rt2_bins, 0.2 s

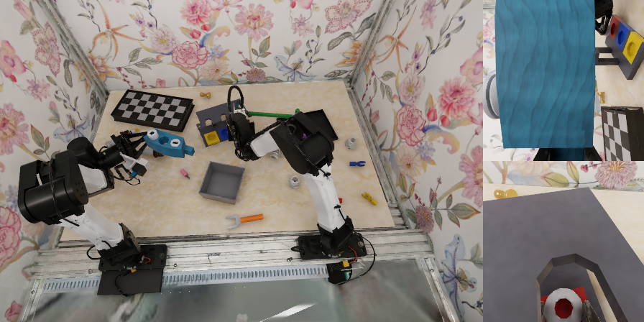R 484 -41 53, 89 9 -45, 9 -100 -2, 29. L 342 266 172, 60 -80 -3, -2 3 -100, 24. Camera -183 -39 834, 53 0 -85, -5 -100 -3

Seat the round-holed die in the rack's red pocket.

0 128 128 128 128 128 128 255 128 128 128 128 128 128 255
